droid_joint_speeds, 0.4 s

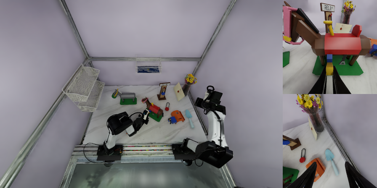R joints -26 65 67 -48 0 1, 291 -442 264, 63 -31 -71, -44 -90 0, 66. L joints -54 115 27 75 -18 -3, 294 -14 78, 79 -57 -20, -59 -81 -1, 14. Camera -125 63 892, 63 -2 -77, -1 -100 1

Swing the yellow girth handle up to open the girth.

[0.00, 0.00, 0.00, 0.00, 0.00, 0.00, 0.30, 0.03, -0.62, 0.31, -1.55, 0.10, -0.16, 1.00]
